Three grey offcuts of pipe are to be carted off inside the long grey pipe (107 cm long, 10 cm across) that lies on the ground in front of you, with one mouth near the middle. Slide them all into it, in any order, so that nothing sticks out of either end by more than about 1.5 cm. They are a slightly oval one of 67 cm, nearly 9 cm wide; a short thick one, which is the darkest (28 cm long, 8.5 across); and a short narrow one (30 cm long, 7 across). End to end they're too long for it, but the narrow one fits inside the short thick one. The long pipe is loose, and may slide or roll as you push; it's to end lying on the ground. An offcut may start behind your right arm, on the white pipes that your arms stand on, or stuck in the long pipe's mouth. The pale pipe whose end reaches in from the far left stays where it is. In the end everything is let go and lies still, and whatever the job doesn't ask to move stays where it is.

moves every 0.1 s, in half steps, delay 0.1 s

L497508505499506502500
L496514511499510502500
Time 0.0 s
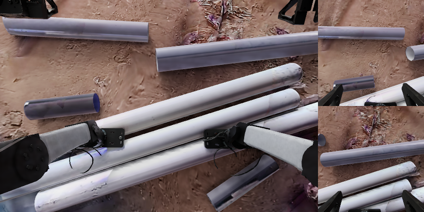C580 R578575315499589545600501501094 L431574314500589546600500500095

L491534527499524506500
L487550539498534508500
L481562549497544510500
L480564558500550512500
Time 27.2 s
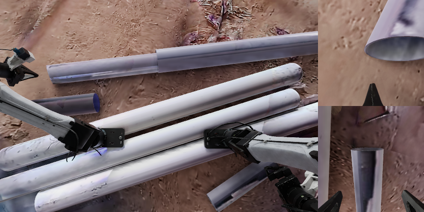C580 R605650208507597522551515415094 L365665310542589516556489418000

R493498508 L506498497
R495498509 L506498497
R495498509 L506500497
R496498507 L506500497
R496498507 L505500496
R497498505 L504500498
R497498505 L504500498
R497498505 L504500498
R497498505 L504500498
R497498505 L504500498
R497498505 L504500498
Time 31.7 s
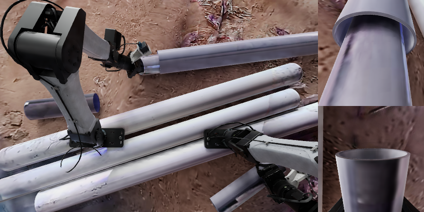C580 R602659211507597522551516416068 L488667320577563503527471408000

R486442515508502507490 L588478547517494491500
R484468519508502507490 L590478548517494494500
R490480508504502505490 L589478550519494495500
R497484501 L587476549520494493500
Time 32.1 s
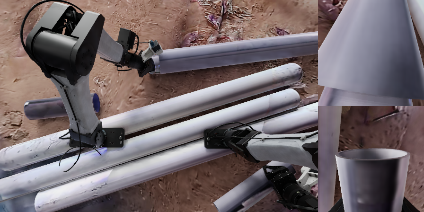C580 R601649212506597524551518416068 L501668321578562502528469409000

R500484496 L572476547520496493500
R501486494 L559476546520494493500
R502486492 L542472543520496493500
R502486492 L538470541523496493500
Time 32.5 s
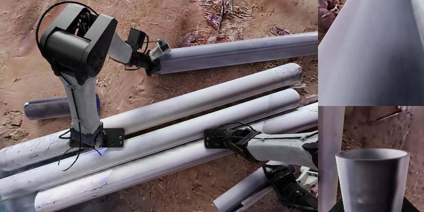C580 R601649213505597525551519416068 L508668323578563502529467410000

R502486492 L532472540525498494500
R502486492 L531472539525498494500
R502486492 L517470538525498494500
R502486492 L502470536525498494500
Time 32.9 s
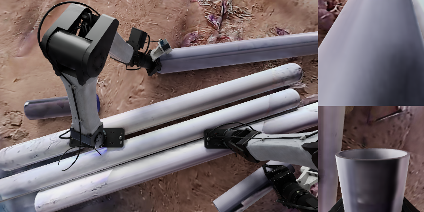C580 R601649213505597525551519416068 L509668323578563502529467410000

R502490492 L468468530525498494500
R500496496 L437466524525498494500
R499498497 L406460514522500494500
L396452507522502494500
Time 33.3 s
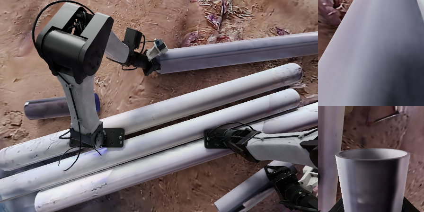C580 R601647212506597524551517416068 L502669324578563505531468410000

L408432499520506493500
R500498496 L417420491517508494500
R500498496 L443422487515510495500
R500500496 L461430487514510496500
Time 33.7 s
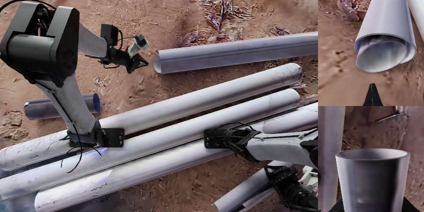C580 R601647212506597524551518416068 L486661325579561509533471410000

L484450491511510497500
L498464499513508498500
L502472508514506496500
L502474513515504497500
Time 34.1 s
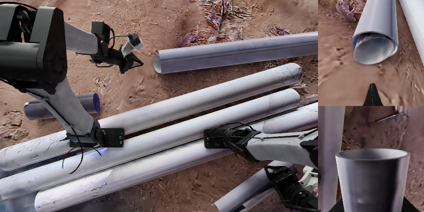C580 R601647212506597524551517416068 L482657322579561506530471409000

L503472518515502497500
L502472520515500497500
L503472523517500498500
L503472523517500498500
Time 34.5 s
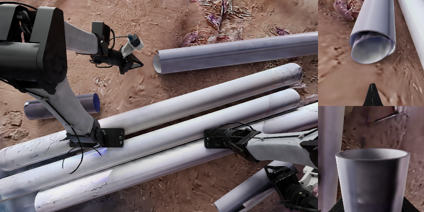C580 R601647212506597524551517416068 L482657321579561505529470409000

L503472523517500498500
L503472523517500498500
L503472523517500498500
L503472523517500498500
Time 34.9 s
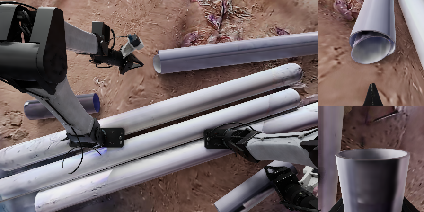C580 R601647212506597523551517416068 L482657321579561505529470409000

L502476520515500497500
L502486513511500497500
L501496505
hold
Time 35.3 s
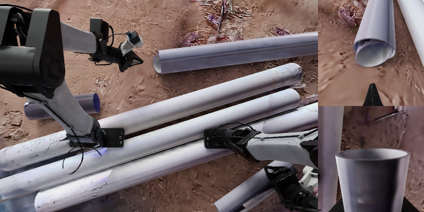C580 R601647212506597523551517416068 L482654323580560508529475407000

hold
hold
hold
hold
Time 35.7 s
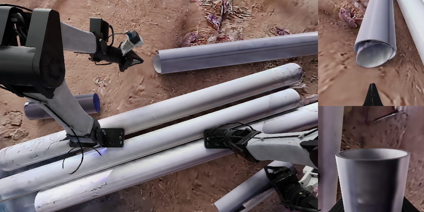C580 R601647212506597523551517416068 L482654323580560509528476407000

hold
L499502497
hold
hold
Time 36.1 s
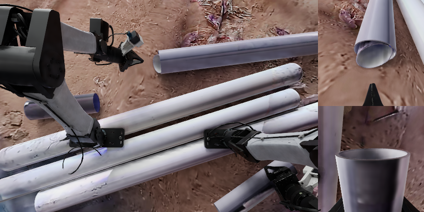C580 R601647212506597523551517416068 L483654323580559509528477407000

hold
R506484506498494499490 L496492500497498501514
R512468512498490499490 L496482500496498502505
R530440532495476497490 L486462504493492505500
R543420553495464497490 L477442507491486507500
R550424580494452494490 L460436513484476511509
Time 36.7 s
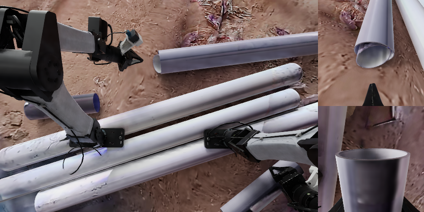C580 R606642213506598520558513420068 L482650323580559510529476407000

R548438596495448497490 L448438518478468517509
R539462607497446498490 L431458515471460522514
R537474607497446498490 L422474510465454524509
R535484606495446493490 L413490507462448526514
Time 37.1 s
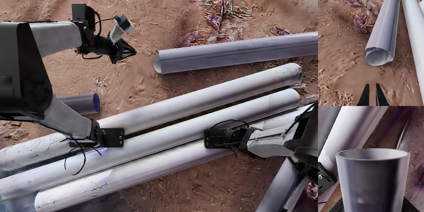C580 R616633228504598518582507443068 L475640327575563518544473414014

R536488609494446490490 L409500505462444526509
R534490613495446485490 L407504504462442526514
R536492616494446483490 L404504502464440525509
R533492621496448479490 L402504501467440525514
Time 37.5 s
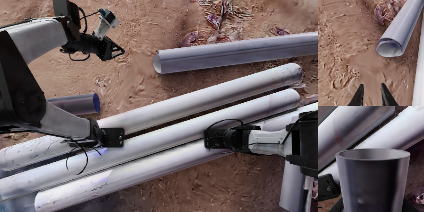C580 R620632248500599517597505474068 L462638327564573525567464435031

R531492629499448478490 L402504498467440525509
R521496638500448479490 L401504495470440524514
R515498648502448480490 L401502491470438524509
R501498656505448480490 L401502486472438523514
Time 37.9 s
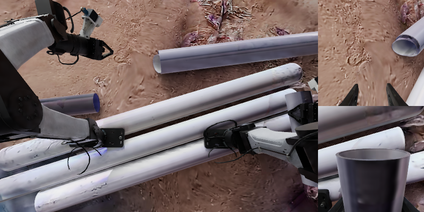C580 R621632271501599516600497508068 L449639326549582530585462462048

R494496661506448478490 L401500484472438523509
R478496663509450477490 L401500479472436523514
R468494665510452478490 L400502474472436523509
R456494662513454482490 L402498470475434523514
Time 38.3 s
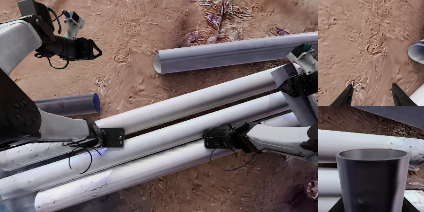C580 R615632296502598517591491541068 L436639323534589531594466494065

R447492661515456483490 L402496466477434524509
R434492656515458483490 L402496461477434524513
R423492652516460484490 L404500455478434522509
R409492644515462486490 L408502448476434521512
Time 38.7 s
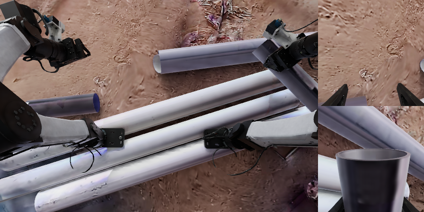C580 R602632320501598521575485564068 L423639319518593531593474526081

R403492638516462489490 L411504443476434521507
R391492631518464490490 L415504436476434521507
R383492624518464490490 L415504432478432522500
R373492613518466492490 L419504425478432522500
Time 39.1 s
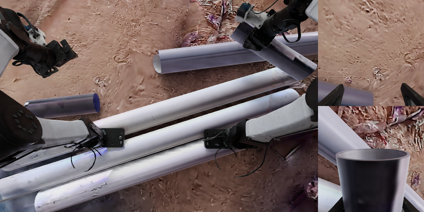C580 R583633340499597525557480580068 L411638313503596527582482555092

R366490609518466492490 L422504424478432522500
R361490599519468495490 L424504421479432525500
R356492592519468495490 L426504417479432525500
R351496580519470495490 L431502413480432526500
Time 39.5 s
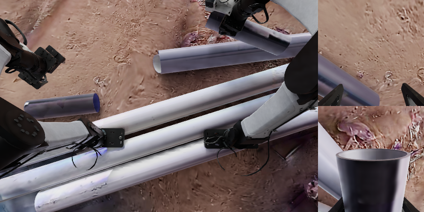C580 R559633355495596529538475589068 L401639304489597519561491579093

R346498572518470497490 L431498413480432526500
R343502563518470497490 L434498410482432527500
R339504554517472498490 L435498409481432528500
R337510541517472498490 L442504406481432528500
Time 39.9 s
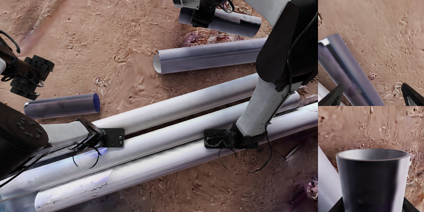C580 R532635363490594532520470593068 L392639293477597508533500594093

R336514531516472500490 L442504406482432531500
R337522521516474500490 L448514414485440530500
R339528514516474500490 L453522422486446529500
R341538506516476500490 L462526443488462525500
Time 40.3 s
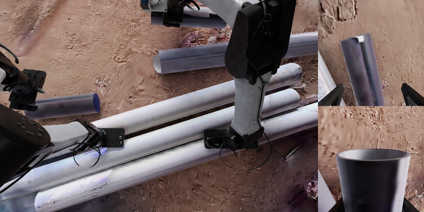C580 R504639365485593533503467594068 L387643281469595495504507600093

R342546500515476502490 L466528459490474522500
R364558499515480502490 L471524474490484517500
R383566501516484505490 L477518480489490515500
R424560511516492505490 L480508483490492513500
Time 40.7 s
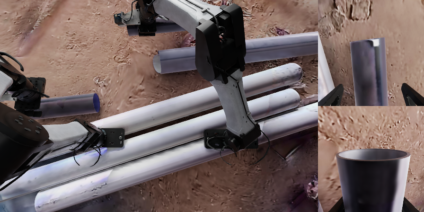C580 R480650360481593532489466593068 L385647277465593491492507599093

R451550520515496506490 L482502483488492512500
R474522533517500507490 L483500481488494509500
R483504537518502508490 L487502479486494508500
R485492533517502507490 L487502479486494508500
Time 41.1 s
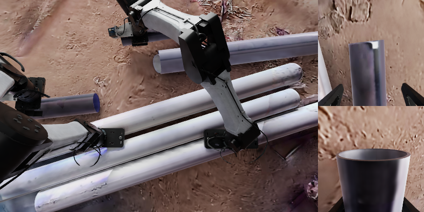C580 R473660358480593531485466593068 L384648278464593492491506599093

R490494529515502506490 L487502479486494508500
R493496524511502504490 L490502478486494508500
R494496522511502504490 L490502478486494508500
R495498520510502503490 L490502478486494508500
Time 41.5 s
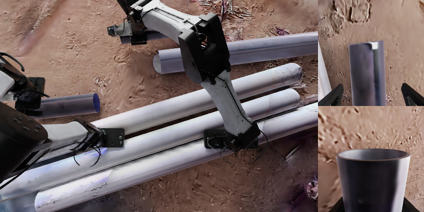C580 R472660359479592533485463592068 L384648278463593492491505599093

R495498520510502503490 L490502478486494508500
R495498520510502503490 L490502478486494508500
R495498520510502503490 L490502478487496506500
R495498520510502503490 L489500480487496506500
R494498518510500503490 L489500480487496506500
R497500512508500502490 L489500480487496506500
